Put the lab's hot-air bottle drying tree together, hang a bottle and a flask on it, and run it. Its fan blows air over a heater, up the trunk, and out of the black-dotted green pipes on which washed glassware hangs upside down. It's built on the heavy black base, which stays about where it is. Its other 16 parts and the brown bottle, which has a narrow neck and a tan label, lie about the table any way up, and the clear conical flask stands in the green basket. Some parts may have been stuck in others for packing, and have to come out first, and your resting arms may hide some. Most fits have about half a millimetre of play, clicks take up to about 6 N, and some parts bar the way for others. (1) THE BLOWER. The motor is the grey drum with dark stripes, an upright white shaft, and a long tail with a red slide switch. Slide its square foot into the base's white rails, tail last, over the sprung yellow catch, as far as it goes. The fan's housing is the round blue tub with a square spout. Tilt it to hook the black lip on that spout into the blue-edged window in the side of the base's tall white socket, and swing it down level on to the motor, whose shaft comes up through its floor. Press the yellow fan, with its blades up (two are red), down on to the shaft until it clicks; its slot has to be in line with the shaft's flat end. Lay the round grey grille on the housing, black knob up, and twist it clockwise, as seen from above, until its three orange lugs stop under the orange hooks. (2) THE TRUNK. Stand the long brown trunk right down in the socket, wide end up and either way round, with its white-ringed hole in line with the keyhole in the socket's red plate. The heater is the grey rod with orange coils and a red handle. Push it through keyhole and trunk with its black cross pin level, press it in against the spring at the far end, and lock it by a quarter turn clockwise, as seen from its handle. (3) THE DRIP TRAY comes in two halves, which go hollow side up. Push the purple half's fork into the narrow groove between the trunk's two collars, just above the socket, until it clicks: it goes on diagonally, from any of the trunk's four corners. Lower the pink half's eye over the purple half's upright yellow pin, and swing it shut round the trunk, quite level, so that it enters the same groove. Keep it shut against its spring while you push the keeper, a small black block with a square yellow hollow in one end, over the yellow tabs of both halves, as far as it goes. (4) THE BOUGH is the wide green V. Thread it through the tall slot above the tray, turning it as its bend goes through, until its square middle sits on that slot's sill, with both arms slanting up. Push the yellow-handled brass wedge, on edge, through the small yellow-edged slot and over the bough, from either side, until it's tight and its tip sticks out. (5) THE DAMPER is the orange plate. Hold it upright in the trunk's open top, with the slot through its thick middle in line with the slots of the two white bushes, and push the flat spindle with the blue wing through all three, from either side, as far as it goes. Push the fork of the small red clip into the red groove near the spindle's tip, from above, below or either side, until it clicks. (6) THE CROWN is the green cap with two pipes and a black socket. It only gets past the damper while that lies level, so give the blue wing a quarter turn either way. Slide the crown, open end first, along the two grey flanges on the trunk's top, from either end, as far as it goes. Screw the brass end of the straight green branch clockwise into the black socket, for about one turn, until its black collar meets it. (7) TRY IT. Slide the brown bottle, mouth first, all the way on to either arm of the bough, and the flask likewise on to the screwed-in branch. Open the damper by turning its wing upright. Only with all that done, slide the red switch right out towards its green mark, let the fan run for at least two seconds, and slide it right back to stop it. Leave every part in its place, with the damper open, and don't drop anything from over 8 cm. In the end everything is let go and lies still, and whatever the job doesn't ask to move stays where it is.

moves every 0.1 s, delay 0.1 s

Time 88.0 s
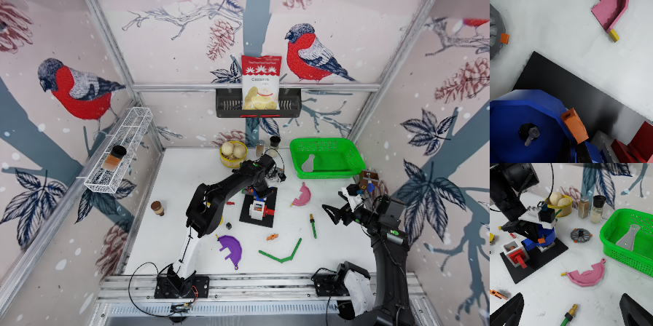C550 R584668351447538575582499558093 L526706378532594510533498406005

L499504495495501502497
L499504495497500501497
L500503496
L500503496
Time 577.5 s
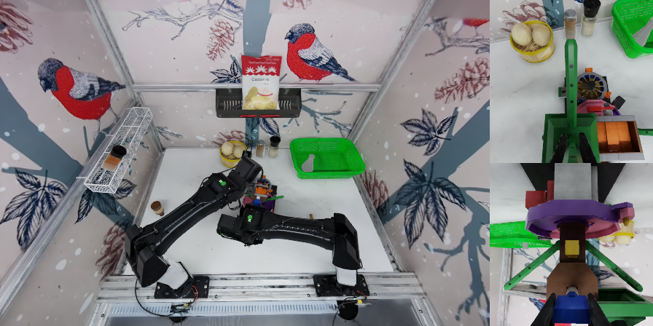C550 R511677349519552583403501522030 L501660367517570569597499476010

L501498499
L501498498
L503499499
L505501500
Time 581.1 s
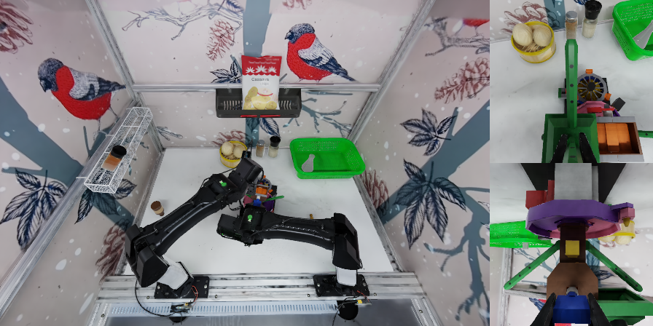C550 R512677349520552583403501522030 L501660368517569570598498478010

L505500499
L504500499
L504500499
L504500499
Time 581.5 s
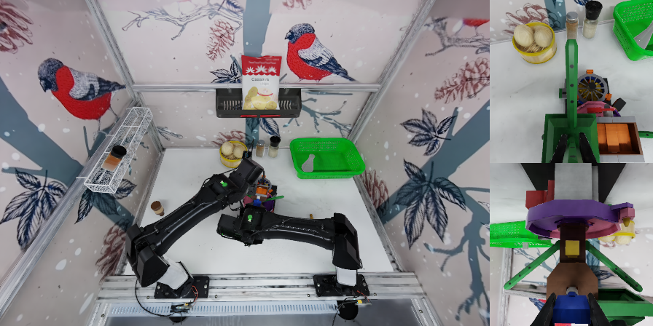C550 R512677349520552583403501522030 L502660368516569571598500478010

L504500499
L504501499
L503500499
L503500499
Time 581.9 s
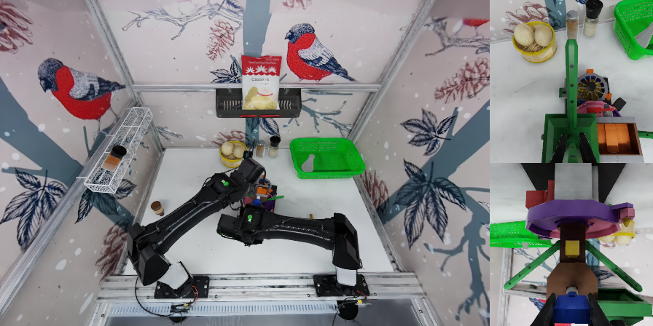C550 R512677349520552583403501522030 L502660368516569570598500478010

L502500499
L502500499
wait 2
L501499499
L501498499
L501498499
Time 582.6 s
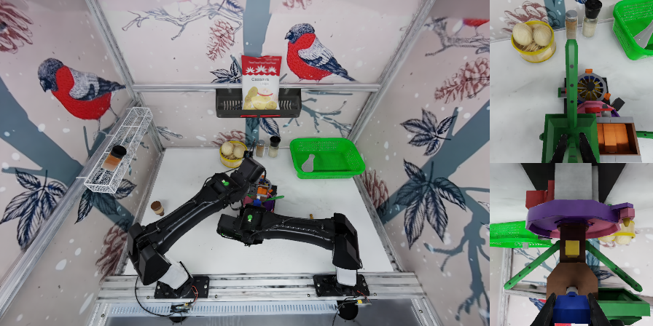C550 R512677349520552583403501522030 L503660367517570570598498478010

L501498499
L501498498
L500498498
L499498499
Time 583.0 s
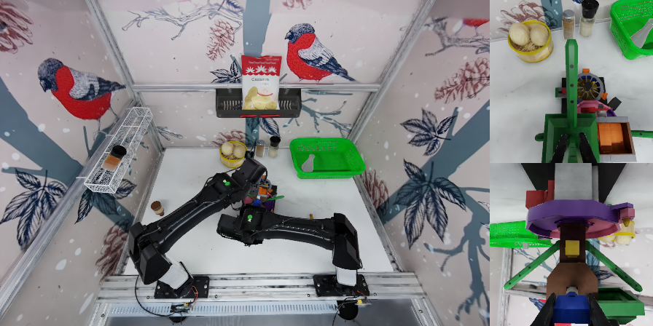C550 R512677349520552583403501522030 L504660367518570569597498477010

L497498499
L496498500
L496498500
L496498500
L496498500
L496498500
L496498500
L497498500
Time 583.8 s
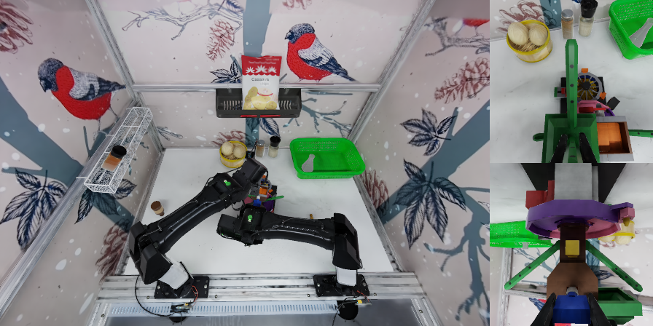C550 R512677349519552583403501522030 L504660367518570569597498477010

L497498500
L497498500
L497498500
L497498500
L497498500
L497498500
L497498500
L497498500
L498498500
L498498500
L498498500
L498498500
L499498500
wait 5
L502499500
L505498499
L507498499
L509499498
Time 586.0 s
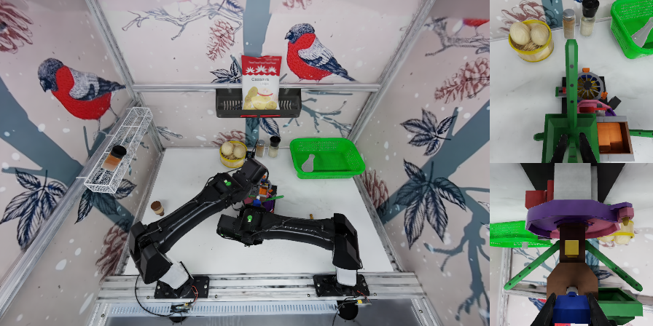C550 R511677349519552583402501522030 L504659367516570569598499478010

L510499498
L512499498
L512499498
L511500499499502497491
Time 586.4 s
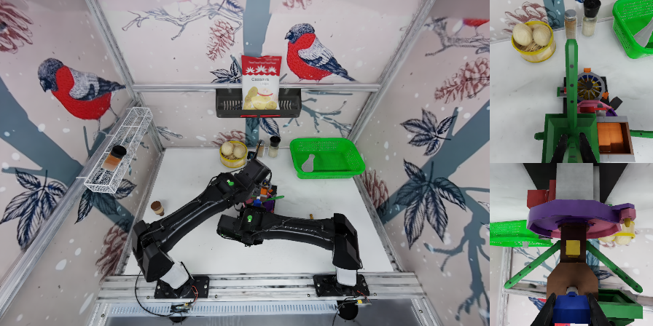C550 R512677349520552583402502522030 L505659366513570570598502479010

L510500499499502496491
L510500499499502496491
L510500499499502496491
L510500499499502496491
L510500499499502496491
L510500499499502496491
L510500499499502496491
L509500499500502496491
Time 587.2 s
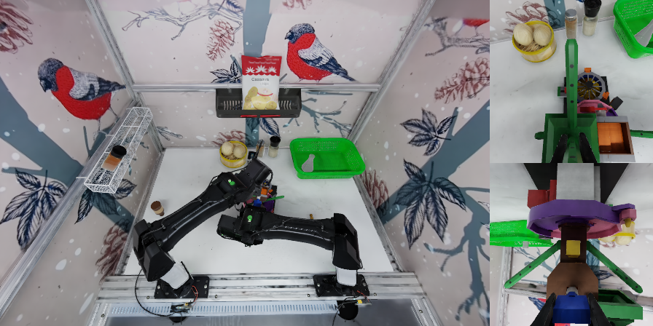C550 R512677349520552583402502522030 L505659366513570570598502479010

L508499499500502497491
L508499499500502497491
L508499499500502497491
L508499499500502497491
L508499499500502497491
L506499500
